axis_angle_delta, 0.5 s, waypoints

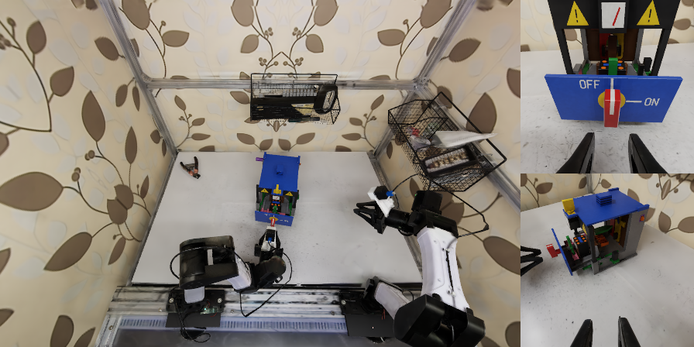R 246 -260 241, 57 70 -43, 77 -63 -1, 20. L 221 36 90, 97 -15 -19, -16 -99 -1, 32. Camera -127 70 889, 63 1 -78, 1 -100 -1

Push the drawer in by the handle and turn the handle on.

right gripper: 2.1
left position: 0.4 -0.3 0.1; rotation: 0.22 -0.72 0.66 0.4; gripper: 3.3
